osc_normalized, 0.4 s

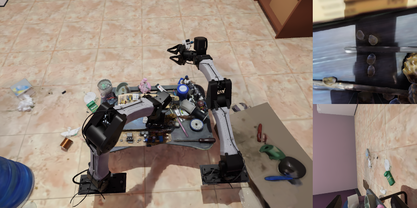R 665 -101 113, 45 86 -25, -5 -26 -96, 60. L 275 22 14, 13 -2 -99, -22 -97 -1, 18. Camera -121 26 888, 50 -2 -86, -8 -100 -2

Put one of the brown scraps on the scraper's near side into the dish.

[0.000, 0.000, 0.000, 0.000, 0.000, 0.000, -0.27, 0.031, 0.096, 0.515, 0.073, -0.037, 0.131, 0.72]
